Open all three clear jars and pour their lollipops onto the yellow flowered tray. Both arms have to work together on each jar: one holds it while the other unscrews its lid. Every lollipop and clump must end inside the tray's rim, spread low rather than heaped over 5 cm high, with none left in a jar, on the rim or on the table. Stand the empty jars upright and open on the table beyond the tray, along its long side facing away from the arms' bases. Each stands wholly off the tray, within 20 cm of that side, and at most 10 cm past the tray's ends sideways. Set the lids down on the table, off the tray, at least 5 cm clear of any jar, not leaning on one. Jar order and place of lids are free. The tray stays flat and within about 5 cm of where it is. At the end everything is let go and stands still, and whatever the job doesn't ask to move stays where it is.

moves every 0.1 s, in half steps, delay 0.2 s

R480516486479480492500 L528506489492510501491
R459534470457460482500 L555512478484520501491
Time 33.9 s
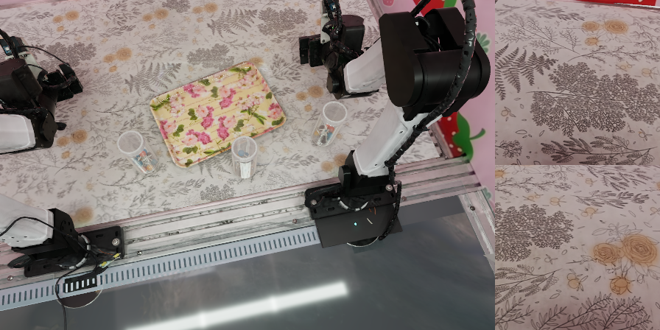C569 R546661400496542591598486511095 L378657369468540586594500535095

R431508467444434475500 L598500463477536502494
R414472468440414473500 L632484457475548504500
R406444468445404478500 L648472456477554504500
R406442456446400482500 L651476453477554506500
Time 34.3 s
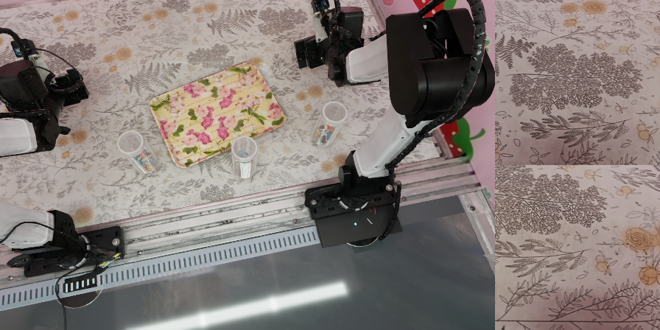C569 R541662400484556581593482531095 L387657366476545586597502526086

R410448435449396493500 L649480454477554506500
R413456421449394501500 L648474460480554507500
R419458408455394514500 L647464464484554507500
R423448400461396525500 L649460466486556508500
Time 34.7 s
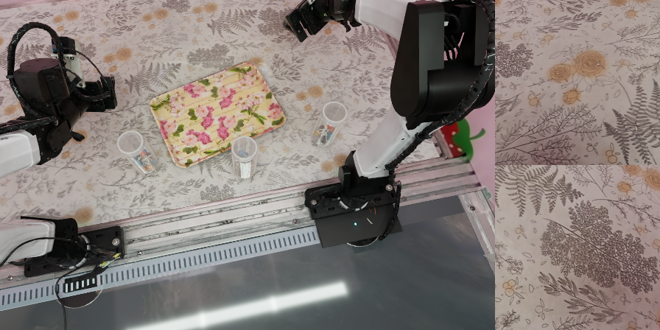C569 R527645404458569559567481571095 L412652360501553585600504496086

R432434394472400542500 L649462464488556508500
R436420393481406558500 L651464463489556506500
R450420377489420571500 L652470461489556506500
R462420367495432580500 L652478461488558508500
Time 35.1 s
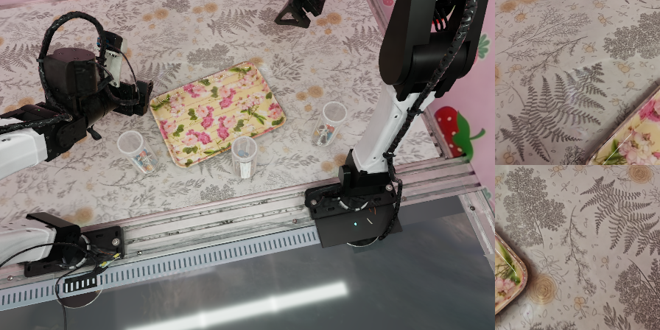C569 R517635398431569523526494596095 L438645355525557578594506466086

R477442382491454570500 L652482459488558508500
R487466404488470555500 L654482459488560508500
R494484436483486536500 L654482457488560508500
R495486458483494523500 L655484455488562508500
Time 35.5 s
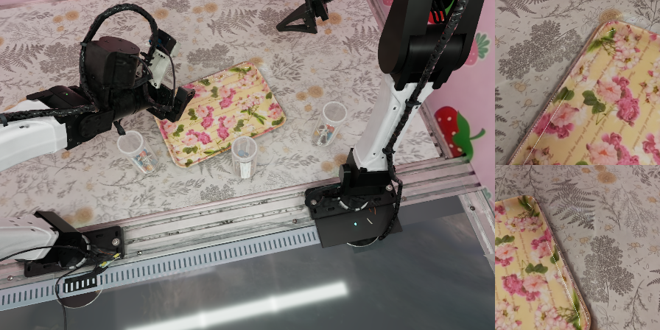C569 R512627384411546498495494600095 L463642349545563564579506439086

R495484473485498516500 L653490451488562508500
R496484479484500511500 L652494449488562508500
R497488481482500511500 L648500446488562508500
R497488481482502509500 L647504444488564508500
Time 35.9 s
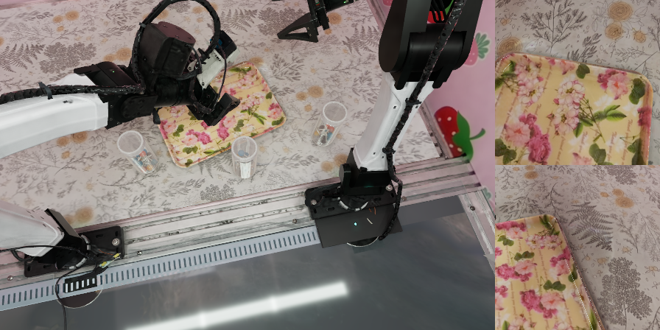C569 R512626379408539493490493599095 L489640344559567544557504418086

R499492484482502507500 L646506446488562508500
R500494488485502505500 L646506446488562508500
R502498490489500502500 L626500458493550505500
R501500494494500501500 L603496472496538501500
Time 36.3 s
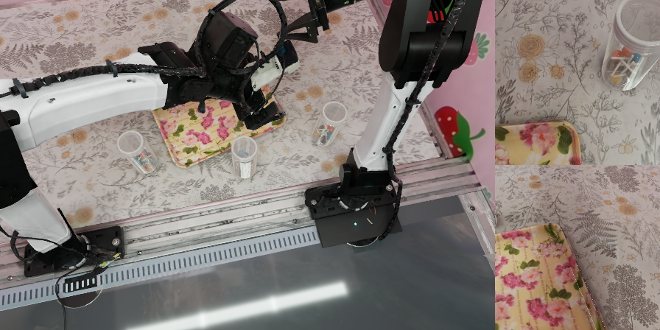C569 R511625378407535492490497599095 L514640338567571521530501405086

L555498480496524501500
L523500486496514501500
L503504486498508502500
L502502488498506502500
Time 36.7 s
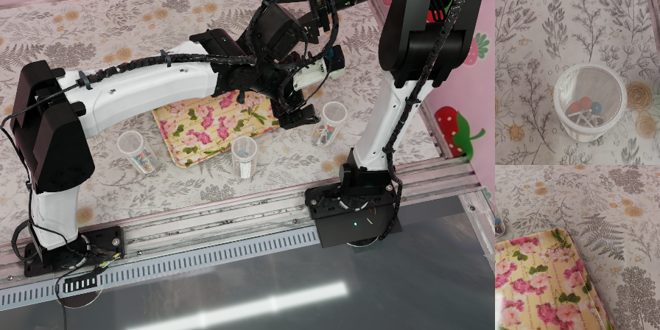C569 R511625377406534491490501600095 L530640336570571509513499401086

L504500491498506500500
L504500491498506500500
L505500493
L505498495
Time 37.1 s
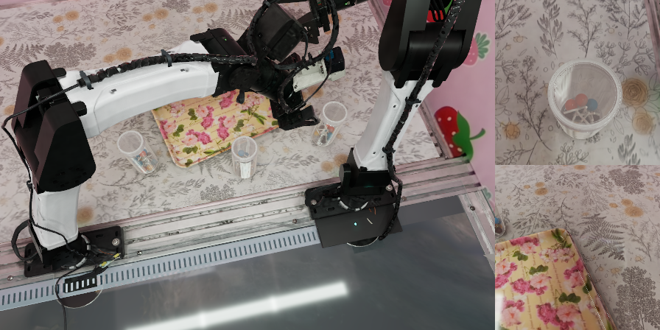C569 R511625377406534491490501600095 L530640335569572508512499401086

L505498497
L504500499
hold
hold
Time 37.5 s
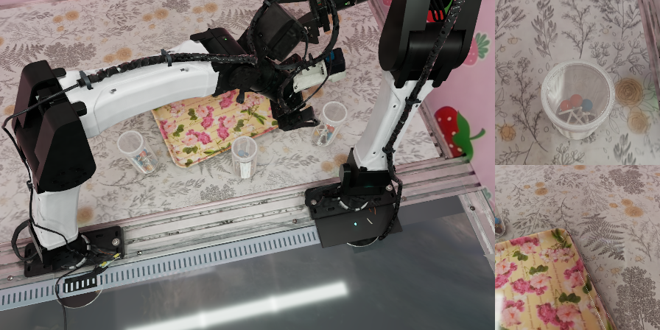C569 R511625377406534491490501600095 L530640334569572506510498401086

hold
hold
hold
hold
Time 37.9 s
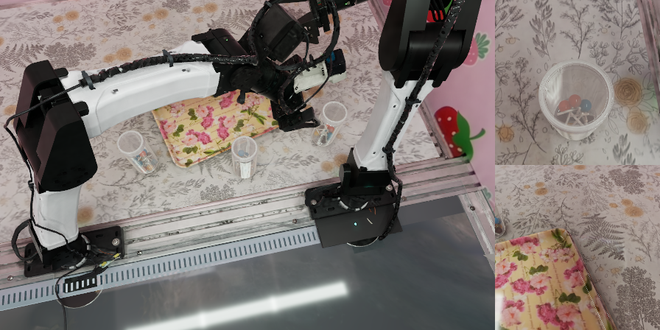C569 R511625377406534491490501600095 L530640334569572506510498401086

L516506503
L531516508
L547528509500498500490
L550538507500496502490
L543534508500496502495
L535526510500494500500
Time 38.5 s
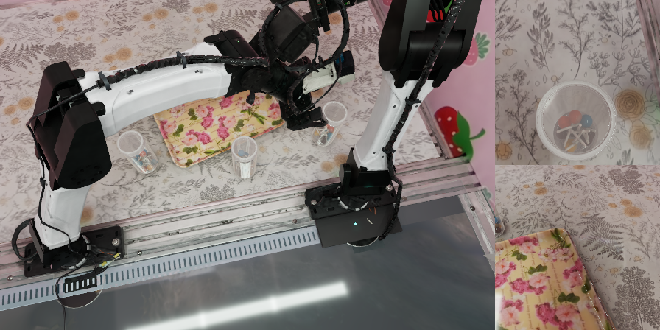C569 R511625377406534491490501600095 L536643335570572505508498400079

L526516513502492498500
L520514514502492500500
L518512513502492498500
L516512513502494498500
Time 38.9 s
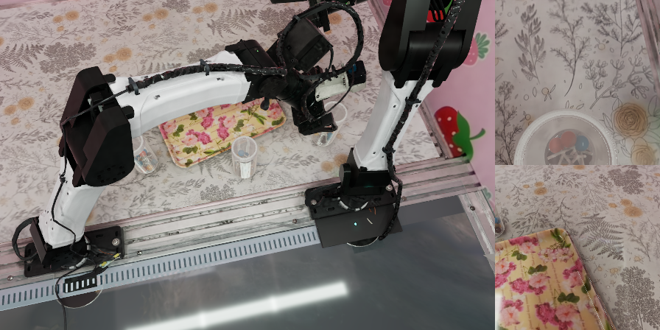C569 R511625377406534491490501600095 L541648334569572503507498400077

L512514510500494500500
L514514513500494500500
L514514511
L509510508
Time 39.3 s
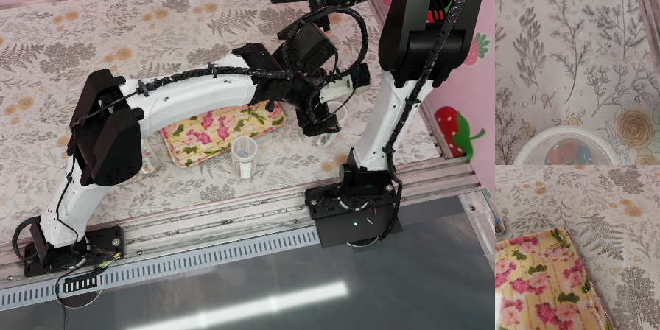C569 R511625377406534491490501600095 L544650335569572504507498400077

L505508507502494500500
L502502509502494500500
L502500511502494500500
L502500513502494500500
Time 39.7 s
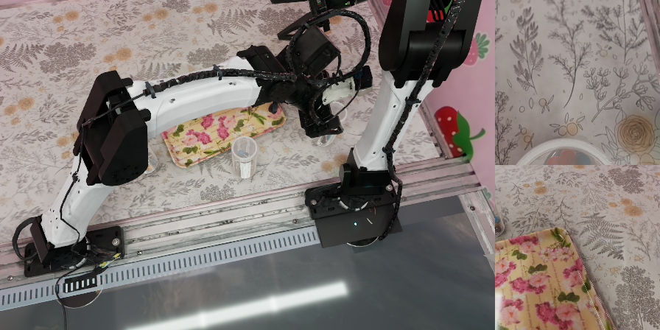C569 R511625377406534491490501600095 L545651335569572503507498400077

L500502510502494500500
L498506510
L499506506
L499506504
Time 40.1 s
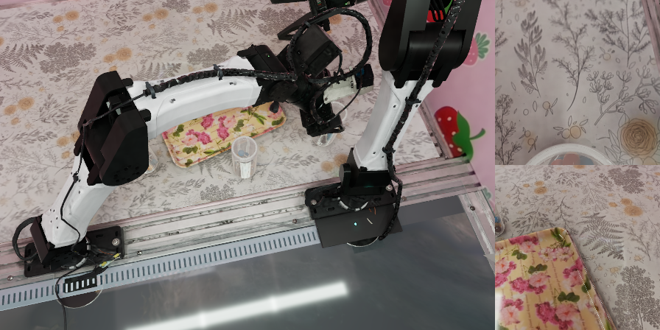C569 R511625377406534491490501600095 L546651335569572505508499400077

L500506502
L498504500
hold
L498504500
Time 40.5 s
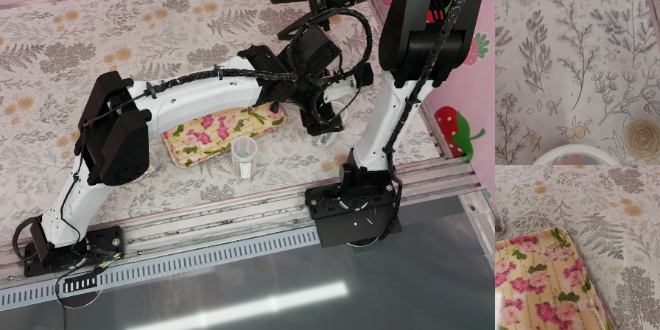C569 R511625377406534491490501600095 L546651336569572506510499400077

L496504499
L496504499
L496504499
hold
